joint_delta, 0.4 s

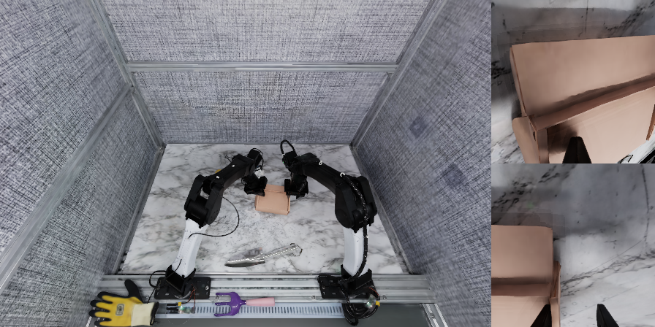R joints 23 120 95 -65 -1 30, 363 -150 47, -2 0 -100, -13 -99 1, 36. L joints -30 132 108 -56 28 -24, 375 -11 47, -10 -49 -87, -13 -86 50, 0. Camera -124 72 881, 64 0 -77, 0 -100 0

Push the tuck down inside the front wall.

R507512525489499509501 L498503512489493498500
